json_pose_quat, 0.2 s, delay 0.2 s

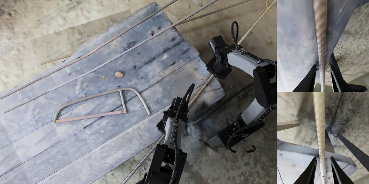R 273 -281 13, 0 -3 -100, -96 -30 0, 35. L 156 55 14, -2 5 -100, -95 -31 0, 35. Camera 64 263 1253, 25 -15 -96, -51 -86 0
{"right": {"position": [0.273, -0.281, 0.013], "rotation": [0.010, 0.805, -0.594, 0.010], "gripper": 0.035}, "left": {"position": [0.156, 0.055, 0.014], "rotation": [0.014, -0.810, 0.586, 0.021], "gripper": 0.035}}

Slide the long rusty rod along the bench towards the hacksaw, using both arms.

{"right": {"rotation": [0.010, 0.806, -0.591, 0.010], "gripper": 0.030}, "left": {"position": [0.158, 0.053, 0.012], "rotation": [0.011, -0.811, 0.585, 0.012], "gripper": 0.030}}
